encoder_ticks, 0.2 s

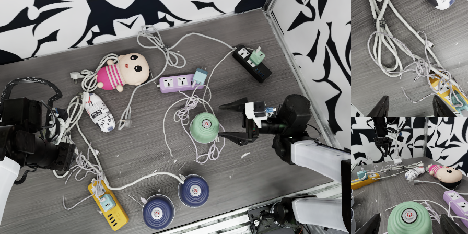R joints -10 90 23 47 -79 -18, 296 -189 151, 34 94 -5, 94 -34 -2, 75. L joints -8 97 83 -73 -1 15, 313 266 141, 4 2 -100, -38 -92 -4, 56. Camera 147 -4 772, 30 -9 -95, -26 -96 1
1938,3069,2309,2583,1147,1843,75,1956,3147,2992,1219,2033,2221,56

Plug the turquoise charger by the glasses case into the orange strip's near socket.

1938,3069,2309,2583,1147,1843,76,1950,3183,3042,1179,2055,2193,56
